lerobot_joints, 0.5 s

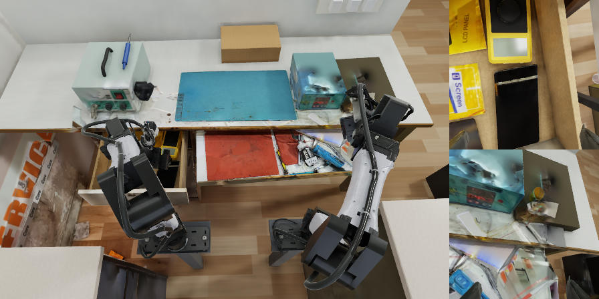R joints -32 58 49 -29 -9 -37, 288 -347 225, 76 -27 -59, -1 -92 40, 68. L joints 29 81 44 -41 21 36, 256 281 57, 34 -21 -92, -18 -97 15, 91. Camera -162 43 871, 48 1 -87, -2 -100 -2
{"right_j1.pos": -31.6, "right_j2.pos": 57.9, "right_j3.pos": 48.9, "right_j4.pos": -28.7, "right_j5.pos": -9.2, "right_j6.pos": -36.8, "right_grip.pos": 74, "left_j1.pos": 29.1, "left_j2.pos": 81.3, "left_j3.pos": 43.8, "left_j4.pos": -40.6, "left_j5.pos": 20.9, "left_j6.pos": 35.9, "left_grip.pos": 99}

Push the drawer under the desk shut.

{"right_j1.pos": -31.6, "right_j2.pos": 57.9, "right_j3.pos": 48.9, "right_j4.pos": -28.7, "right_j5.pos": -9.2, "right_j6.pos": -36.8, "right_grip.pos": 74, "left_j1.pos": 32.7, "left_j2.pos": 74.4, "left_j3.pos": 41.3, "left_j4.pos": -44.5, "left_j5.pos": 17.8, "left_j6.pos": 18.6, "left_grip.pos": 74}
